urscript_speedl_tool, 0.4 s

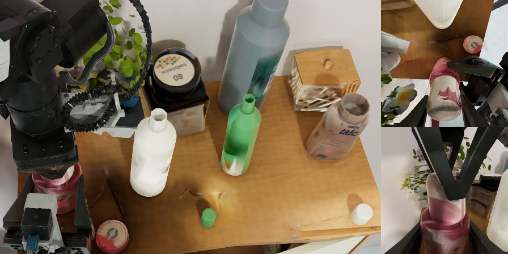R -124 688 319, 2 -18 98, 100 0 -2, 61. L -121 624 328, 3 100 0, 22 -1 -98, 48. Camera 759, 7 85 52, 100 -8 0

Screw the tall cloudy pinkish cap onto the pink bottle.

speedl(in_tool([0.001, 0.002, 0.001, 0.01, 0.00, -0.01]), a=5) # right
rq_move(136) # right
speedl(in_tool([-0.001, -0.001, 0.002, -0.01, -0.05, 0.61]), a=5) # left
rq_move(140) # left
